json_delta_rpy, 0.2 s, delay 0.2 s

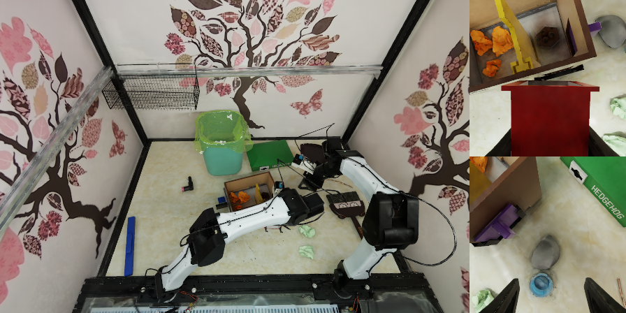R 374 -229 132, 24 42 -87, 86 -51 -1, 68. L 217 -81 140, 42 10 -90, -2 -99 -12, 60. Camera -124 62 889, 64 0 -76, -2 -100 -1

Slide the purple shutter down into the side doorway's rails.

{"right": {"position": {"x": -4.1, "y": 12.1, "z": -1.2}, "rotation": {"roll": 0.9, "pitch": -0.2, "yaw": 7.8}, "grip": 0.73}, "left": {"position": {"x": 3.0, "y": 11.7, "z": 10.5}, "rotation": {"roll": 3.7, "pitch": -0.8, "yaw": -7.1}, "grip": 0.20}}
